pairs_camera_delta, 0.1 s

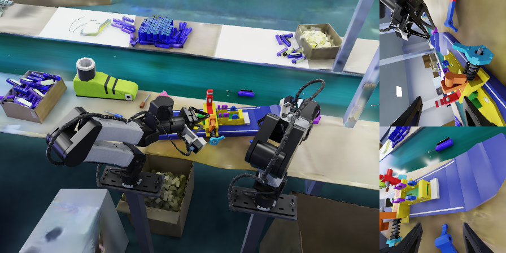R 271 -2 1196, -36 -10 93, 84 39 37, 58. L 47 -18 1165, 86 -11 51, -34 62 71, 59. Camera 970, 0 -67 -74

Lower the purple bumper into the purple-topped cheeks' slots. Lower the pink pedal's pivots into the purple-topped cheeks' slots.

R: position x=+58 y=-9 z=+7 rotation rx=+4.3 ry=+8.6 rz=-6.5 grip=+1 | L: position x=-16 y=+9 z=+3 rotation rx=-3.7 ry=-2.1 rz=+0.6 grip=+1
